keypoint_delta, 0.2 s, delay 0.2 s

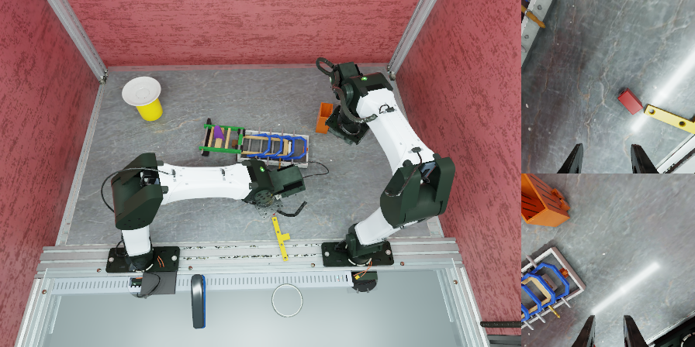R 237 732 491, 12 98 17, 78 1 -63, 26. L 17 834 342, 6 96 28, 53 21 -82, 41. Camera 917, 0 89 46, 100 0 0

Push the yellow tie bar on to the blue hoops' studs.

R498500500495501501503501496 L555499472453502450480515456
